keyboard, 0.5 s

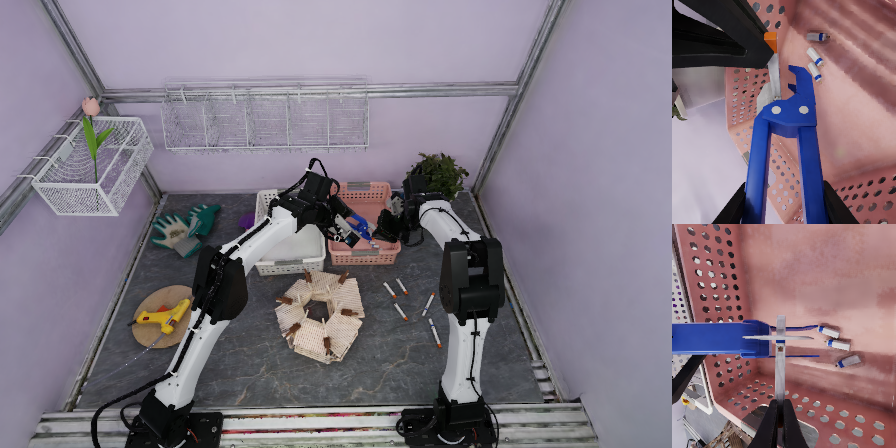R 111 777 609, -56 79 26, 80 60 -9, 6. L 30 757 657, 59 67 44, -59 74 -33, 48. Camera 874, 0 77 64, 100 0 0

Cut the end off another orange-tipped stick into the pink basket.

R> x6 L> d1 f1 x1
